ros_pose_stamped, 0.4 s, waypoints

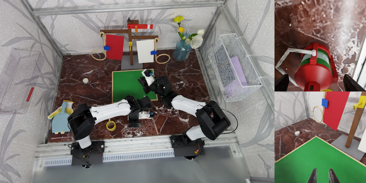R 350 -42 194, 69 68 -24, 70 -72 -4, 21. L 141 10 69, 1 -2 -100, -100 1 -1, 87. Camera -135 4 987, 45 -2 -89, -7 -100 -1
right_pose: {position: {x: 0.3503, y: -0.0423, z: 0.1936}, orientation: {x: -0.735, y: -0.285, z: -0.564, w: 0.248}}
right_gripper: {position: 0.0208}
left_pose: {position: {x: 0.1410, y: 0.0098, z: 0.0692}, orientation: {x: 0.704, y: -0.710, z: 0.012, w: 0.005}}
left_gripper: {position: 0.0873}

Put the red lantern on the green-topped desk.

right_pose: {position: {x: 0.3503, y: -0.0422, z: 0.1938}, orientation: {x: -0.735, y: -0.285, z: -0.564, w: 0.248}}
right_gripper: {position: 0.0201}
left_pose: {position: {x: 0.1409, y: 0.0110, z: 0.0625}, orientation: {x: 0.705, y: -0.709, z: 0.002, w: 0.001}}
left_gripper: {position: 0.0877}
